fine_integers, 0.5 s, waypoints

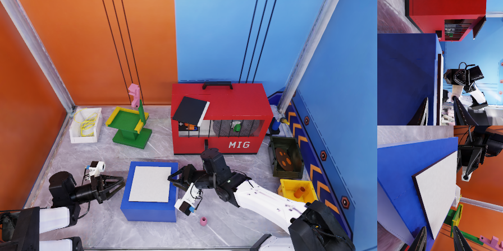R 227 -11 162, 20 87 -45, 9 44 89, 35. L 233 179 140, 38 -92 -7, 2 -7 100, 34. Camera -127 -58 873, 65 -1 -76, -1 -100 0
22722,-1124,16177,2776,25676,15714,3475,23252,17903,13980,16196,3116,3025,3357

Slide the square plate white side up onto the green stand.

22711,-650,15401,2794,25681,15728,3460,23255,17903,14003,16193,3120,3022,3456
